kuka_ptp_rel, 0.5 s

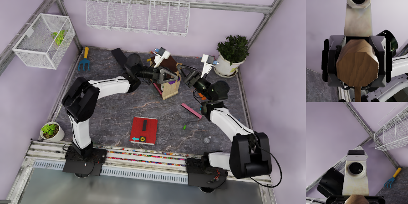R joints 13 74 38 59 -44 58, 332 -113 354, 51 82 27, 74 -24 -63, 23. L joints -35 109 73 52 66 -54, 303 -97 318, -21 -97 12, -73 24 64, 22. Camera -160 -30 888, 50 3 -87, 10 -100 2

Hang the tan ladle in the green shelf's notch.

R: PTP_REL {A1 0.01, A2 0.00, A3 0.11, A4 0.12, A5 0.10, A6 0.01}
R: GRIP(0.0)
L: PTP_REL {A1 0.06, A2 0.07, A3 0.65, A4 -1.22, A5 0.25, A6 0.11}
L: GRIP(0.0)
